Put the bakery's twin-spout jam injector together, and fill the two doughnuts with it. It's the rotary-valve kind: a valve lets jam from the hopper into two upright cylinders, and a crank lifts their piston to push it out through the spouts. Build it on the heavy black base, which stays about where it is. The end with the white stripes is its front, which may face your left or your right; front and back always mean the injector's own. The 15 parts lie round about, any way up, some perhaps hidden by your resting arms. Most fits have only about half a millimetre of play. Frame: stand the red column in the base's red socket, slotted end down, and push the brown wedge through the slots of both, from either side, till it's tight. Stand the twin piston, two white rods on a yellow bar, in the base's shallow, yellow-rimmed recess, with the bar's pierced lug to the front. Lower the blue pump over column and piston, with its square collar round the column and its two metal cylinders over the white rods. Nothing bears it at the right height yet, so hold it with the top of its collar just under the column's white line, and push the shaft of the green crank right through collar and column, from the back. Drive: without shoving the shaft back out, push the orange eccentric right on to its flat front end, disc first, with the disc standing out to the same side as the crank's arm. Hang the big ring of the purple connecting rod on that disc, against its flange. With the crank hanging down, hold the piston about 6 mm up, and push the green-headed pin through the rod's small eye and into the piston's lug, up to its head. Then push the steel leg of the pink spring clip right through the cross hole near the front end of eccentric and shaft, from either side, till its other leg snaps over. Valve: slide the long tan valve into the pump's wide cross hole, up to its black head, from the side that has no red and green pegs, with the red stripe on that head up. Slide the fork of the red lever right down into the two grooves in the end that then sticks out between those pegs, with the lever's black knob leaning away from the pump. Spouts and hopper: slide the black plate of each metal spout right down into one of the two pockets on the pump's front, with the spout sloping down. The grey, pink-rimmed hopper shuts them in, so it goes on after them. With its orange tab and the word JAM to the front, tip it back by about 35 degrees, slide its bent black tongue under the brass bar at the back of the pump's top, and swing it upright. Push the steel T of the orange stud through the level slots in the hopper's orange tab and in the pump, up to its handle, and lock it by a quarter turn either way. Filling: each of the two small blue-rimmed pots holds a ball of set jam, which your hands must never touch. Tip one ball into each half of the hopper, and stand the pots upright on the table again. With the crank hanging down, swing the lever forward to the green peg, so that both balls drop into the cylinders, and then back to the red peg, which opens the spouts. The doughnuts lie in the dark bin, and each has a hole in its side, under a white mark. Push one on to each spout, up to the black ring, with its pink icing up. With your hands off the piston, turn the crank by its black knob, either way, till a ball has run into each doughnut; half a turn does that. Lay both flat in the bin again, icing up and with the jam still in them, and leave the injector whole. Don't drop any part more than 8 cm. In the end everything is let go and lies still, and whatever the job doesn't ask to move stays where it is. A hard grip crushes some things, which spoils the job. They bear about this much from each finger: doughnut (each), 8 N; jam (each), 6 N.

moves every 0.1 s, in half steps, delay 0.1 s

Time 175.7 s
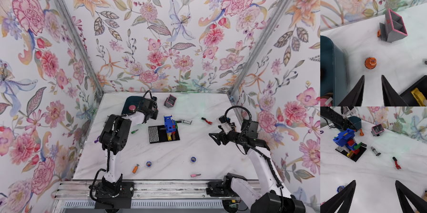C551 R581679352451560563580501561084 L491706405527572564593498463037

R495488506507496502500
R496490505
R500494503
hold
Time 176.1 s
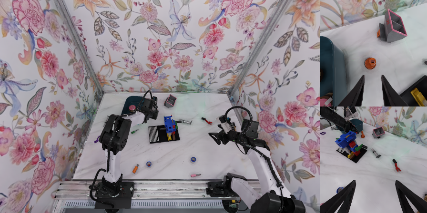C551 R580677352449558564578500562084 L491706405527572564593498463037

hold
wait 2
L503508513
L504516525
L508524537
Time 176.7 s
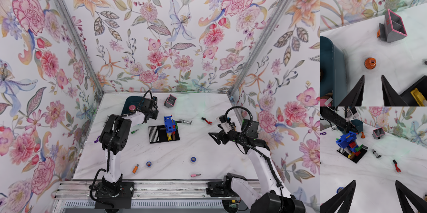C551 R580677352449557564578500562084 L492706406527572564593498463037

L509528541503500500500
L507522535
L505516529
L503510528
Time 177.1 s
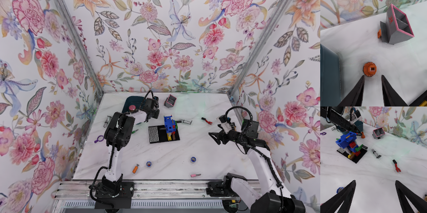C551 R580677352449557564578500562084 L494711410527572564593498463037

L502510526
L503510523
L503512520
L503512520
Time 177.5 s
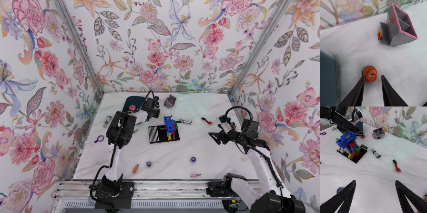C551 R580677352449557564578500562084 L495713412527572564593498463037

L501512522
L499508516
L497504512
L497502510
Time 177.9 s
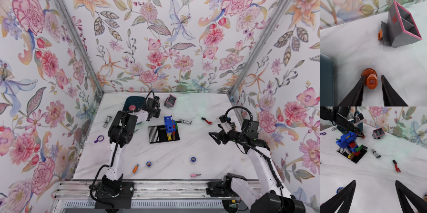C551 R580677352449557564578500562084 L495715414527572564593499463037

L497500510
L497500510
L497500510
L498502507
L498502504
hold
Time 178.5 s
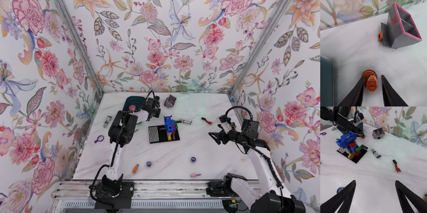C551 R580677352449557564578501562084 L495715415527571565593499462037

hold
hold
L499502498500500500463
L500502497499500498463
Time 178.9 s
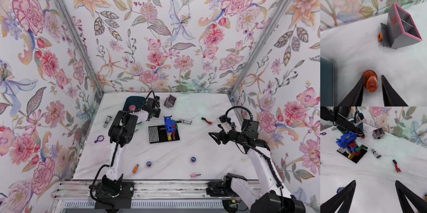C551 R580677352449557564578501562084 L495714415527571565593499462016

L499490496499500498484
L500478493499500498484
L496460488499500498484
L493442480
L494444482
L496446485
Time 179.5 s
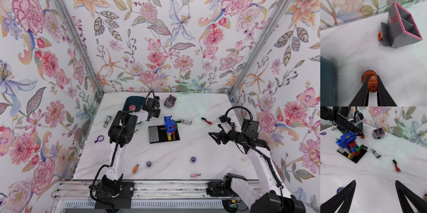C551 R580677352449557564578500562084 L495713414527572564593499462016

L497456490
L497468490
L497470490
L497468490
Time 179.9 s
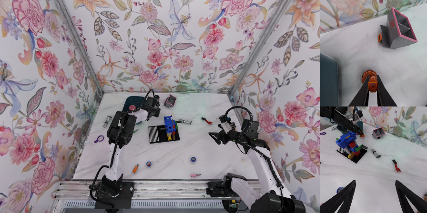C551 R580677352449557564578500562084 L495711414527572564593499462016

L498470491
L498478494
L498496494
L498512494
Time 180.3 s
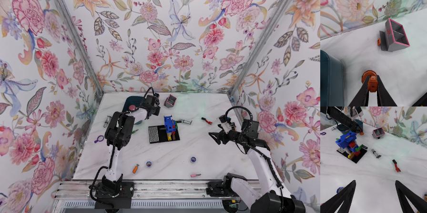C551 R580677352449557564578500562084 L495705414528569567593499462016

L500518493
L499514496
L500510497
L502506499
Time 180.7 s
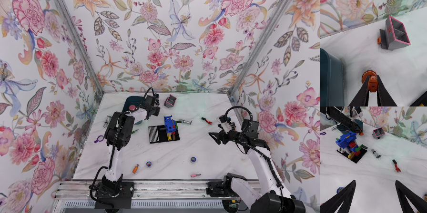C551 R580677352449557564578500562084 L494707413527571565593499462016

L501506502
L501504502
L501504502
L501504502
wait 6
R485496517498484497460
R471492532495470494460
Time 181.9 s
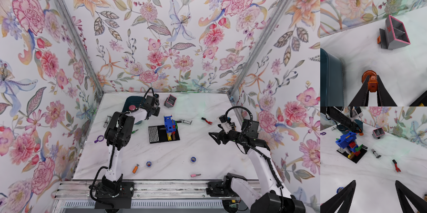C551 R580676353449558564578500562066 L494707412527571565593499462016

R460492546494458492464
R447502546494450492485
R439510542495444496492
R435508540497442500500
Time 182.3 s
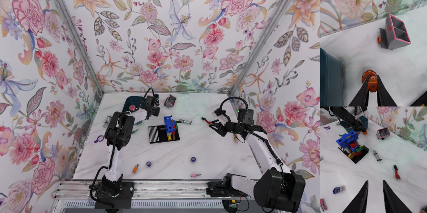C551 R576676363441563551564499577030 L494707412527571565593499462016

R430518541497442500500
R425526537497440502500
R423534534496442505500
R423538531496444508500
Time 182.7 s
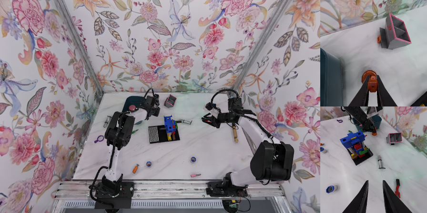C551 R567679374431565533541498591030 L494707412527571565593499462016

R441532512496456508500
R440534508496458508500
R436538509496458511500
R438540507493462510500
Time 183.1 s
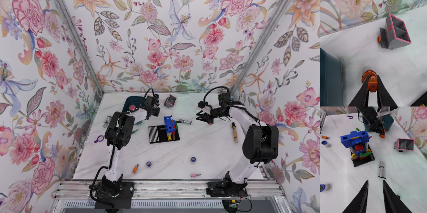C551 R559683380426564519522496597030 L494708412527571565593499462017

R437552503491462512500
R441552495491464512500
R442546496493466513500
R448540492491470512500
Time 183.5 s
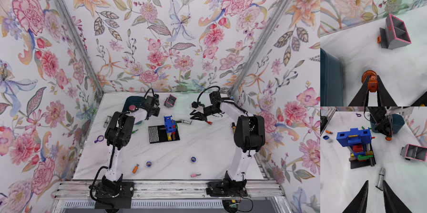C551 R551691385423563507505496600030 L494707412527571565593499462017

R456534486488476511500
R463528481488480511500
R467526480488484511500
R470526477487486510500
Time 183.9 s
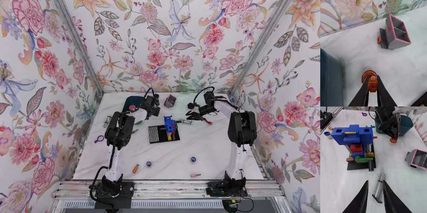C551 R547695386421562500496495600030 L494707413527571565593499462017

R471524479487486510500
R473524481487488510500
R473524481487488510500
R473524478484488509500
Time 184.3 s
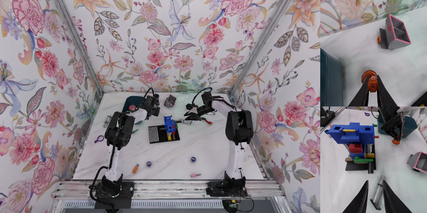C551 R545697387421561497492494599030 L494707413527571565593499462017

R477520477484490509500
R482516476486492508500
R485512474485494507500
R486510475485496507500
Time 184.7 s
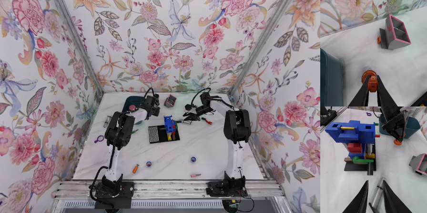C551 R544699387421561495489494599030 L494707413527571565593499462017

R485510477485496507500
R485512477485496507500
R487510480486496505500
R492508486491498504500
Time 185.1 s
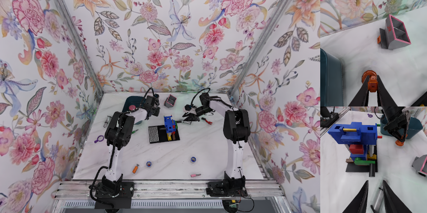C551 R542700385420559491488498599030 L494707413527571565593499462017

R497502492495500504500
hold
hold
hold
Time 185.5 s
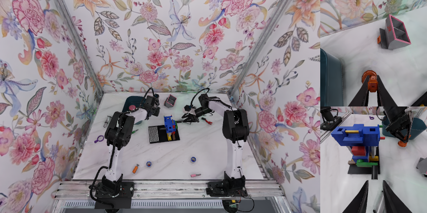C551 R542700384419557490487500599030 L494707413527571565593499462017

hold
hold
hold
hold
hold
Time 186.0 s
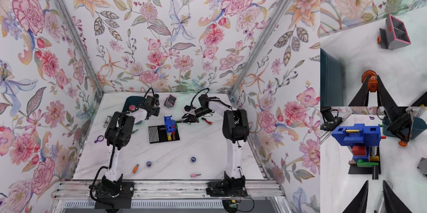C551 R542700384419557489487501599030 L494707413527571565593499462017

hold
hold
R490504500
R478510497
R478510497
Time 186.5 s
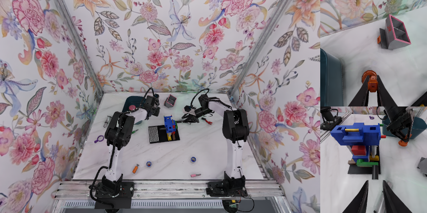C551 R541701383419557490488501599030 L494707413527571565593499462017

R472506499
R474502502
R478504504
R481504502
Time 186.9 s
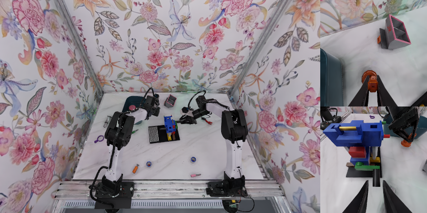C551 R537703383419557489487501599030 L494707413527571565593499462017

R482502503
R483504501
R481504502
R483506501
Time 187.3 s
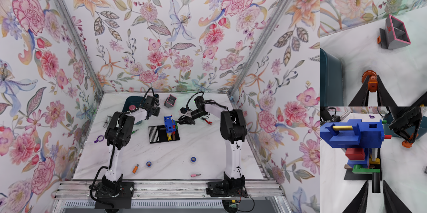C551 R535705382419557489488501599030 L494707413527571565593499462017

R487502503
R492500503
R497498502
hold
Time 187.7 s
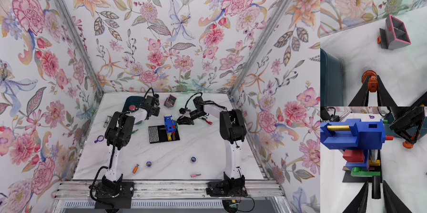C551 R534705383418557490488500599030 L494707413527571565593499462017

hold
hold
hold
R498498501502500499495
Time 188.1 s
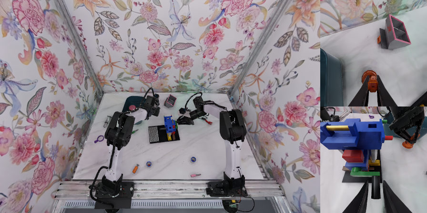C551 R534705383418557490488501599030 L494707413527571565593499462017

R498498501502500499495
R500498503502500499490
R501498502502500499490
R501498502502500499490
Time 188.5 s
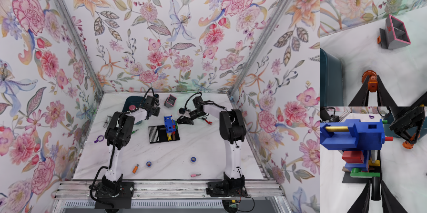C551 R534705383418557490488500599017 L494707413527571565593499462017

R501498502502500499491
R503498500500500500492
R503498500500500500493
R502498499500500500495
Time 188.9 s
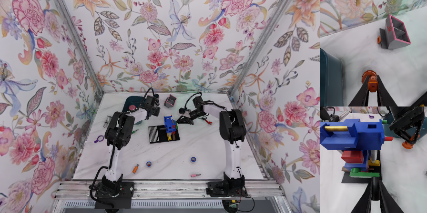C551 R533705383418557490488500599015 L494707413527571565593499462017

R500504500500500500505
R502508499
R502514499
R500520497
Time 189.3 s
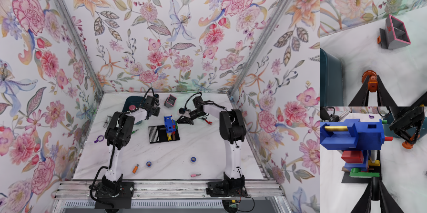C551 R533705383418557490488500599015 L494707413527571565593499462017

R501524494
R502528493
R502530489
R503534485
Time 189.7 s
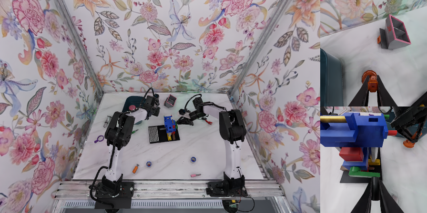C551 R534708382418557491488499599015 L494707413527571565593499462017

R504534479
R505532476
R502526473
R502518476
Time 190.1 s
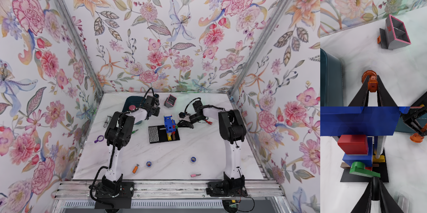C551 R535714378419557489488502599016 L494707413527571565593499462017

R501510479
R501508479506500501500
R501504479
R501504479
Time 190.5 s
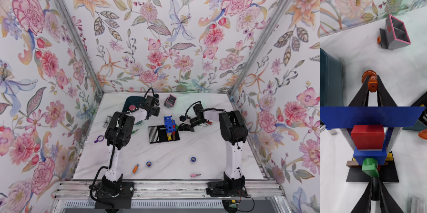C551 R535715373419557489487502599016 L494707413527571565593499462017

R500502487
R500500487
R499498488
R500500487
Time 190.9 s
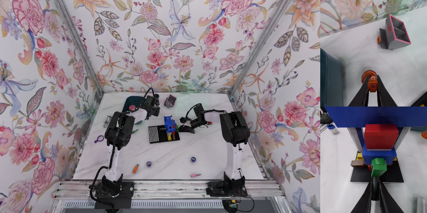C551 R536715371419557489488501599015 L494707413527571565593499462017

R500498487
R500496487
R501496484
R501494484
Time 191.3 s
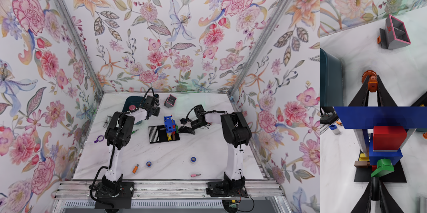C551 R536714369419557489488501599015 L494707413527571565593499462017

R500496490
R498498494
hold
hold
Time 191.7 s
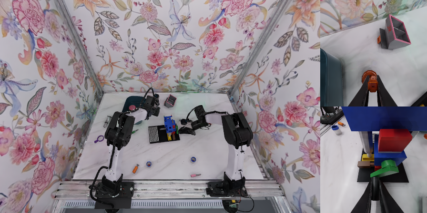C551 R536714368419557490488500599016 L494707413527571565593499462017

L493478465492496489490
L488454431485492477490
L481442409480490470490
L479426403479488466490
L480428412482486466490
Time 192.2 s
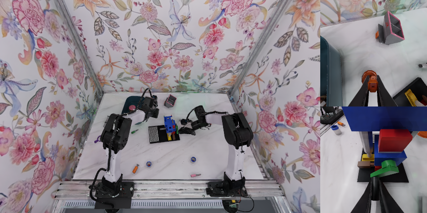C551 R536714368419557490488500599015 L493701403533572562593486466017

L480448407479486466490
L480468397475484467490
L481478406476486468490
L481476406476484465490
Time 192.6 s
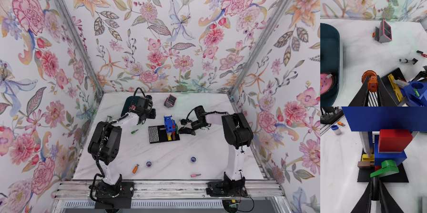C551 R536714367419557490488500599015 L490693391540570559592469475017

L483472405478482461490
L485480421481486469490
L488482421482484466490
L489486423481482462490
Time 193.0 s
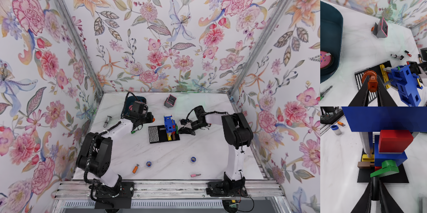C551 R536714367419557490488500599015 L488688380546567558587453485017

L487494417479478456490
L491488426482476451490
L498486444487474450490
L500492454488474448490
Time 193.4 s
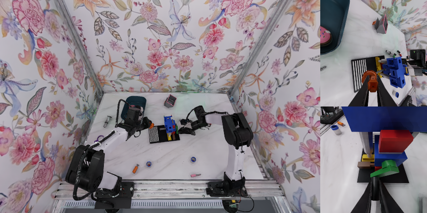C551 R536714367419557490488500599015 L486689368553563557576436501017

L503496468490474447490
L502498476492474446490
L503496488493474445490
L505494494495476444490
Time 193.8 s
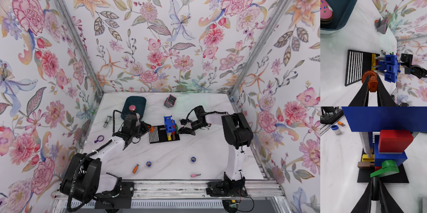C551 R536714367419557490488500599015 L486692363558555560559421516017

L507494502496476445490
L508496507496476445490
L507506512493478445490
L505514514490478444490
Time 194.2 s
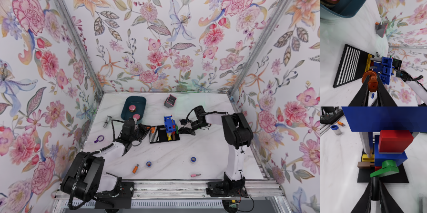C551 R536714367419557490488500599015 L487695364562544565535410527017

L504518515489478446490
L503518518489478446490
L504516515490482450490
L501514512492484456490
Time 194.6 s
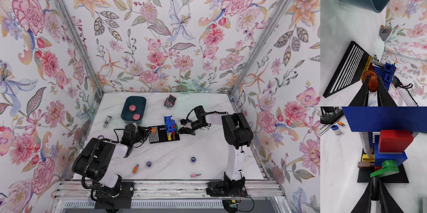C551 R536714367419557490488500599015 L488703366563537568511409540017

L500506507495488461490
L501492502501492472490
L509486498503496480490
L515482496503498488490
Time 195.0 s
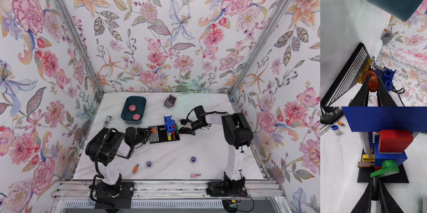C551 R536714367419557490488500599015 L488705368564531571495410544017

L519492495501498492490
L519500495
L518502497
L514500502500496497490
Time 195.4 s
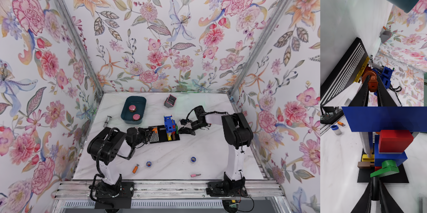C551 R536714367419557490488500599015 L491705367565530570493411545017

L512498503
L508498501
L503496500
L500496500
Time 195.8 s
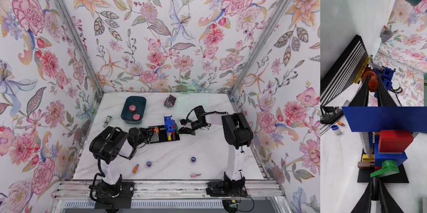C551 R536714367419557490488500599015 L493705368565529570492411545017

L500496500
L502496499
hold
hold
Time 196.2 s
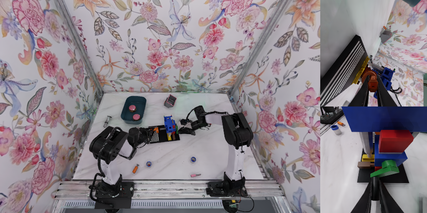C551 R536714367419557490488500599015 L493705368564529571491411544017

hold
hold
hold
L499502496
